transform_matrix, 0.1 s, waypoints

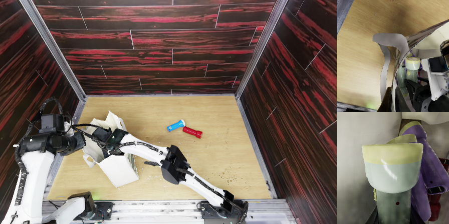R 238 221 101, 17 32 -93, 47 -86 -21, 35. L 233 324 234, 48 -3 -88, 36 -90 23, 4. Camera -119 -59 886, 63 0 -78, -1 -100 -1
right matrix: 0.869 0.465 0.171 0.238 0.397 -0.860 0.321 0.221 0.296 -0.211 -0.931 0.101; gripper: 0.035
left matrix: 0.802 0.359 0.478 0.233 0.426 -0.904 -0.034 0.324 0.420 0.231 -0.878 0.234; gripper: 0.004

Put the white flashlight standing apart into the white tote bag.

right matrix: 0.858 0.472 0.203 0.243 0.384 -0.852 0.356 0.228 0.341 -0.228 -0.912 0.108; gripper: 0.000
left matrix: 0.799 0.368 0.476 0.233 0.428 -0.903 -0.021 0.324 0.422 0.221 -0.879 0.234; gripper: 0.000
